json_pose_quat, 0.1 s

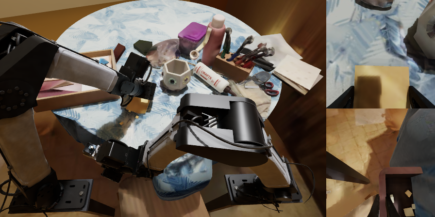R 107 192 -48, 24 67 -71, 94 -33 0, 10. L 388 61 26, 60 -20 -78, -31 -95 1, 80. Camera -84 8 558, 57 -4 -82, -4 -100 2
{"right": {"position": [0.107, 0.192, -0.048], "rotation": [0.221, -0.755, -0.533, -0.313], "gripper": 0.010}, "left": {"position": [0.388, 0.061, 0.026], "rotation": [0.059, 0.932, -0.144, 0.329], "gripper": 0.080}}

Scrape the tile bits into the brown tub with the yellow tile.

{"right": {"gripper": 0.000}, "left": {"position": [0.356, 0.049, 0.032], "rotation": [0.097, 0.908, -0.241, 0.330], "gripper": 0.039}}
